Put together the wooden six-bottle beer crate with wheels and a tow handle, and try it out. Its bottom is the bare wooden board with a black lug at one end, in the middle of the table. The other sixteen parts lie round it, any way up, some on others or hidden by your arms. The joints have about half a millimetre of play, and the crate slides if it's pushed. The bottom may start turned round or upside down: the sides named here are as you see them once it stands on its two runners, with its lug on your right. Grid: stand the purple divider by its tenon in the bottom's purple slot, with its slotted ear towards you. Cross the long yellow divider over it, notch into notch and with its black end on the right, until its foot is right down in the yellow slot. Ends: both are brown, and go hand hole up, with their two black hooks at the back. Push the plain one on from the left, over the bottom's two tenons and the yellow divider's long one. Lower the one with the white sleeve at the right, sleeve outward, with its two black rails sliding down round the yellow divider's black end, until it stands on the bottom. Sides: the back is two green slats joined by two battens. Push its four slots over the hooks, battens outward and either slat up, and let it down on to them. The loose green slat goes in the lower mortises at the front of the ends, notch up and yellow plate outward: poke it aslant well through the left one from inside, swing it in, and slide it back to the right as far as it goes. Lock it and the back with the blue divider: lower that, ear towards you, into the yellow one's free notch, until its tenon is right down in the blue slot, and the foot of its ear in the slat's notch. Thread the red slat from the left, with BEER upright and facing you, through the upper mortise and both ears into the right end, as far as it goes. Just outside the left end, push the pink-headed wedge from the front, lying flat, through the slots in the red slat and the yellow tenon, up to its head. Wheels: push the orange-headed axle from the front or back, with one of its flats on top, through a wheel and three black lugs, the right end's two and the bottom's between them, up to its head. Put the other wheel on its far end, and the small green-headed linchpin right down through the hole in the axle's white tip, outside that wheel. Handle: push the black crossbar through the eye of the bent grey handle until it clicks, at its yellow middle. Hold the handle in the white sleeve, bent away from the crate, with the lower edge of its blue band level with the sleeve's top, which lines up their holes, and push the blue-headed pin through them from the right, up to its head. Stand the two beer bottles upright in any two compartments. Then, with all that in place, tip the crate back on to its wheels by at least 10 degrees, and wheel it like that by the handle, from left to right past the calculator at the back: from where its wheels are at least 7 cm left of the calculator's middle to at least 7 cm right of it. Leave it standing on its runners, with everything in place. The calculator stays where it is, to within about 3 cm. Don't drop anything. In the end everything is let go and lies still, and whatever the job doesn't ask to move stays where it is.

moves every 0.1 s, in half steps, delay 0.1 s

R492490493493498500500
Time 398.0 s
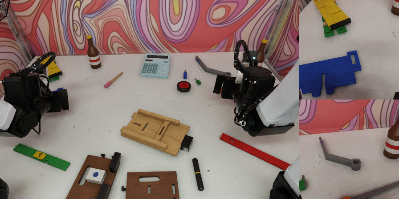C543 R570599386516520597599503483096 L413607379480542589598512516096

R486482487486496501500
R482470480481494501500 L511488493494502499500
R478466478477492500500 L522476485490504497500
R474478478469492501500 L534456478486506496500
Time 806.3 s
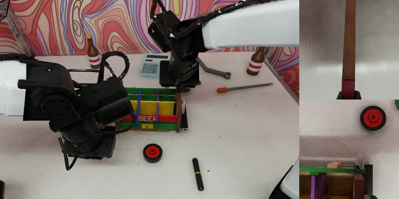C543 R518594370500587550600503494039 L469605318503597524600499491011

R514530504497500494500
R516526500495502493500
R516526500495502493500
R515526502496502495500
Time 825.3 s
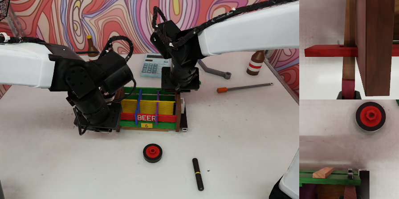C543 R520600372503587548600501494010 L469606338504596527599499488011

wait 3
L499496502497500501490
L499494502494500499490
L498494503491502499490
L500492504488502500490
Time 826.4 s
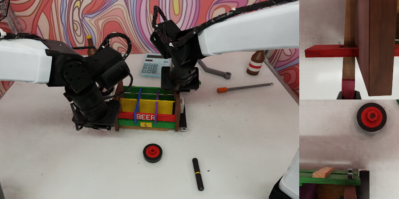C543 R520600372502587549600501493010 L469605339506597525599498487011

L504504505
L501502505502500501490
L500498507499500502490
L500496507496502502490
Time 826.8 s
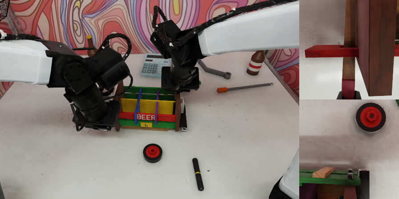C543 R520600372502587549600501493010 L469605339506597525599497487011

L503498506
L504500505499502502490
L506500506
L506500506
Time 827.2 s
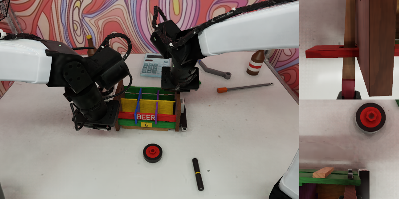C543 R520600372502587549600501493010 L469605339506597525599497486011

L506500506
L506500506
L506500506
L506500506
L506500506
L504500505
L503500502
hold
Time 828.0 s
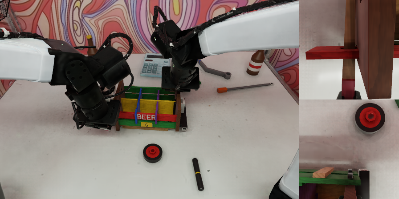C543 R521600372503587549600501493010 L469605339505597524599498486011

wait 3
L502500501499500502490
L501498498
L502500501501498503490
L502502504
L499502509
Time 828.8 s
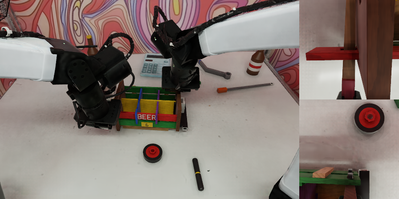C543 R521600372503587549600501493010 L469605340504597524599499486011

L497500512
L498500511
L498498511497498501490
L500498512
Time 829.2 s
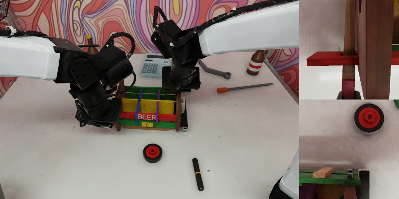C543 R521600372503587549600500493010 L469605341503597524599500486011

L498500511500498500490
L499500506
hold
hold
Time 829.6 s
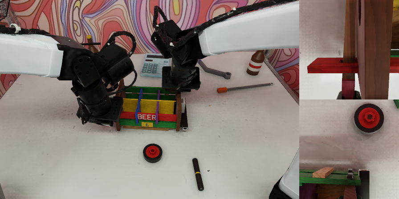C543 R521600372503587549600500493010 L470605343503597524599500487011

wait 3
L501498503498498499490
L501500505
L502500508
L502500508500498500490
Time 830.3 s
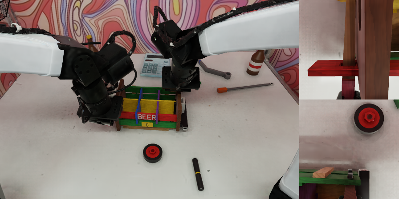C543 R521600372503587549600500493010 L470605343503597524599500487011

L501500505
L501498505
L500498507497500501490
L501498510
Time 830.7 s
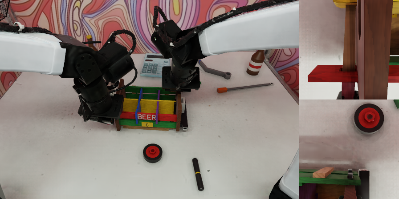C543 R521600372503587549600500493010 L470605345503597524599500487011

L501500510500500500490
L500500507
R497500498 L501500505
L501500505
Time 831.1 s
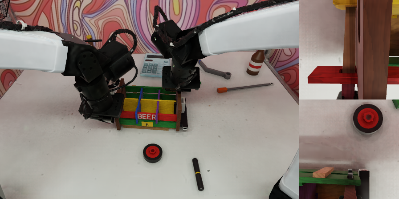C543 R521600372504587549600500492010 L470605346503597524599500487011

L501500505
L501500505
L501500505
L501500505
L501500505
L501498505
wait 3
L499498502500500500490
L498496499499502502490
hold
L501498498502504501490
L500498500
L498498503500502500490
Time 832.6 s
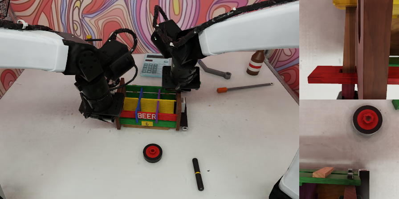C543 R521600373504587550600500492010 L470605346503597524599501487011

L498498503
hold
hold
hold
L500498500500502500540
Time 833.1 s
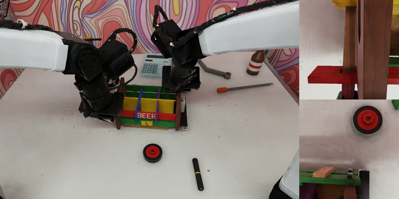C543 R521600373504587550600501492010 L470605346503597524599501486011

L500498500500502500540
L499502497499502502532
L493510484494502503505
L492514482493502505500
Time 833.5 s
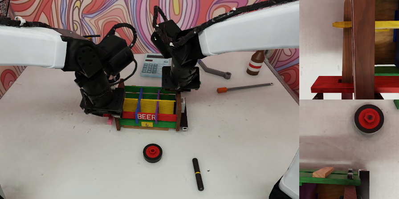C543 R521600372503587549600500493010 L471603349505596527599499486052

L490514481494502506500
L490514481494502506500
L489514482494502506500
L488512484494502506500
L490510485494500506500
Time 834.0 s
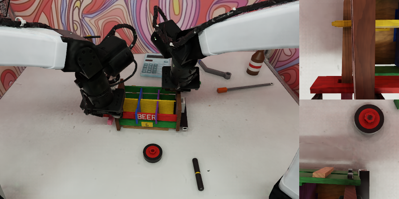C543 R521600372503587549600500493010 L471604349505596526599499486053

L491506488495500504500
L493506489495500504500
L492488482494500503500
L495470474
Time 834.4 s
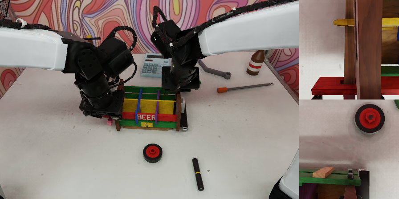C543 R521600372503587549600500494010 L470604348504597526599500486053

L498454476
L502438480
L505444491503496495500
L503462495503496495500
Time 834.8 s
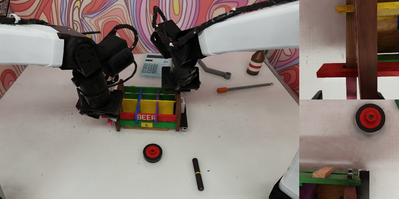C543 R520600372503587549600500494010 L469600345502597524599502484053

L500478496500496496500
L501484498500496496500
L504484500500496496500
L504482500501496494500
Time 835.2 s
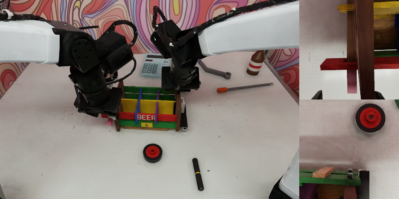C543 R520600372503587549600500494010 L469599344501597523599502484053

L506482501501496494500
L506486501503496495500
L504492500
hold
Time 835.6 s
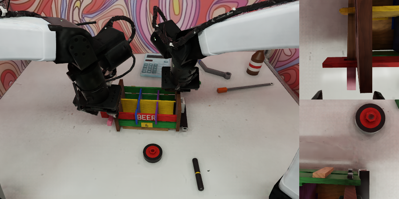C543 R520600372503587549600500494010 L469597344503597525599501486053

hold
hold
L494474506500500500460
L486446515502498501460
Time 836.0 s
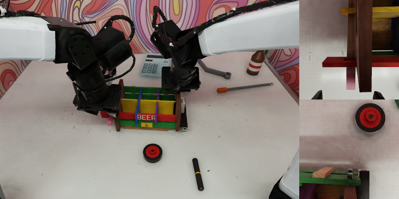C543 R520600372503587549600500494010 L469596344503597525599501487044

L463448532502498501465
L436468542499496502486
L436494530497498505500
L453520517494504506500
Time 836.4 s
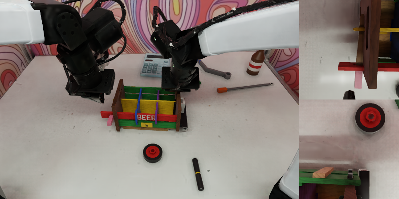C543 R520600372503587549600500494010 L464589350503596527600499492000

L474536508495508504500
L481544505496508502500
L483546509497506501500
L489540510
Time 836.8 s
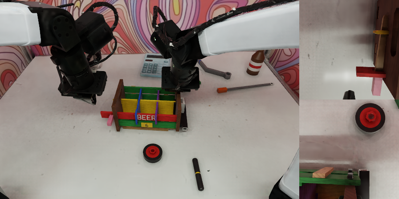C543 R520600372503587549600500494010 L459592351501597525600501491000

L494538510
L495540509
L495540509
L499542506
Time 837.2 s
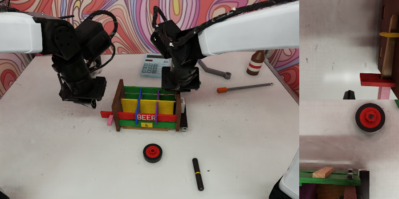C543 R520600372503587549600500494010 L458597352501597525600501490000

L501544505
L502546504
L502546504
L502542501
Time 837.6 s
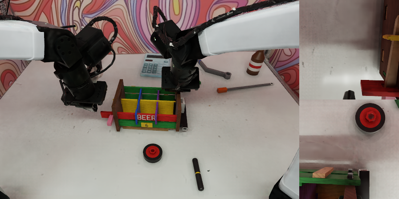C543 R520600372503587549600500494010 L459600352502597526600500490000

L507536500
L512532500
L508530498
L508528498
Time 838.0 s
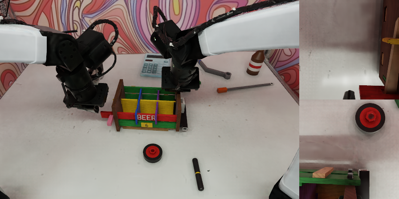C543 R521600372503587549600500494010 L459602353503596527599500490000

L508524498
L510522499
L513522498
L509520501
